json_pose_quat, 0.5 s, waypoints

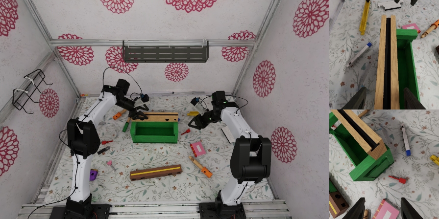R 388 -204 166, 28 60 -75, 72 -65 -25, 53. L 446 47 173, -1 -76 -65, -100 2 0, 57. Camera -117 -51 881, 64 0 -77, -1 -100 -1
{"right": {"position": [0.388, -0.204, 0.166], "rotation": [0.245, -0.870, -0.342, -0.257], "gripper": 0.053}, "left": {"position": [0.446, 0.047, 0.173], "rotation": [0.299, 0.634, -0.648, 0.296], "gripper": 0.057}}

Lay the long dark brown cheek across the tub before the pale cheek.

{"right": {"position": [0.329, -0.161, 0.160], "rotation": [0.203, -0.830, -0.472, -0.217], "gripper": 0.054}, "left": {"position": [0.430, 0.098, 0.222], "rotation": [0.319, 0.653, -0.587, 0.357], "gripper": 0.058}}
